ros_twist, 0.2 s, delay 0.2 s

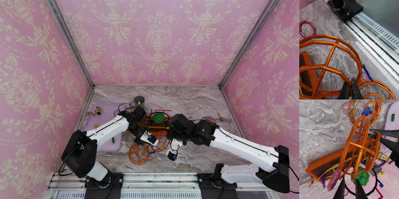R 180 -46 196, 32 39 -86, 20 86 46, 18. L 155 46 147, -35 -66 -66, -80 58 -16, 5. Camera -120 58 882, 63 0 -78, 0 -100 0

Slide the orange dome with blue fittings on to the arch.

right_twist: {linear: {x: 0.003, y: 0.006, z: -0.012}, angular: {x: 0.00, y: 0.00, z: 0.00}}
right_gripper: {position: 0.017}
left_twist: {linear: {x: 0.000, y: 0.000, z: 0.000}, angular: {x: 0.00, y: 0.00, z: 0.00}}
left_gripper: {position: 0.000}
